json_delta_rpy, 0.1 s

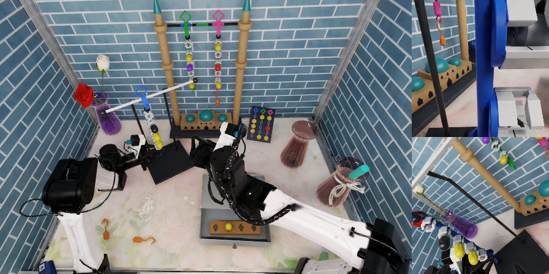R 329 -8 338, 91 39 -14, 19 -70 -69, 49. L 452 176 143, 48 -88 -1, -88 -48 -1, 20. Camera -89 -39 847, 65 3 -76, 1 -100 -3

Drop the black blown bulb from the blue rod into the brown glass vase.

{"right": {"position": {"x": 3.1, "y": 13.3, "z": -4.7}, "rotation": {"roll": 0.6, "pitch": -1.0, "yaw": 0.8}, "grip": 0.54}, "left": {"grip": 0.11}}
